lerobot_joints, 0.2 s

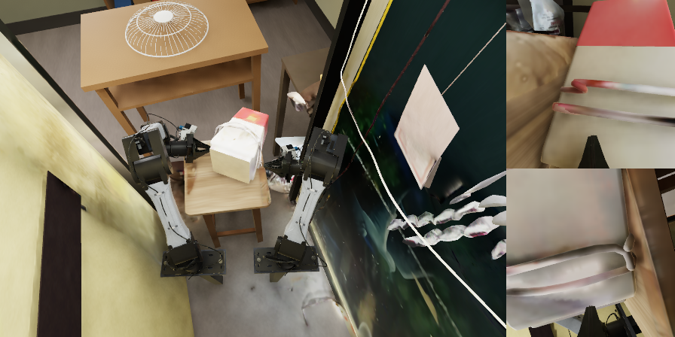R joints -22 134 73 -84 -76 -38, 321 -105 58, 18 97 -14, -31 -7 -95, 0. L joints 17 134 90 -69 71 20, 400 106 62, 15 -94 -30, 12 -28 95, 0. Camera -133 -47 913, 46 -1 -89, -3 -100 -1
{"right_j1.pos": -22.0, "right_j2.pos": 133.7, "right_j3.pos": 72.6, "right_j4.pos": -83.7, "right_j5.pos": -76.1, "right_j6.pos": -38.4, "right_grip.pos": 0, "left_j1.pos": 17.2, "left_j2.pos": 134.2, "left_j3.pos": 90.0, "left_j4.pos": -69.4, "left_j5.pos": 71.0, "left_j6.pos": 20.4, "left_grip.pos": 0}

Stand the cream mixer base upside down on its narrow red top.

{"right_j1.pos": -16.1, "right_j2.pos": 135.3, "right_j3.pos": 76.9, "right_j4.pos": -86.1, "right_j5.pos": -76.5, "right_j6.pos": -37.1, "right_grip.pos": 0, "left_j1.pos": 14.2, "left_j2.pos": 133.1, "left_j3.pos": 87.2, "left_j4.pos": -70.0, "left_j5.pos": 71.2, "left_j6.pos": 21.6, "left_grip.pos": 0}
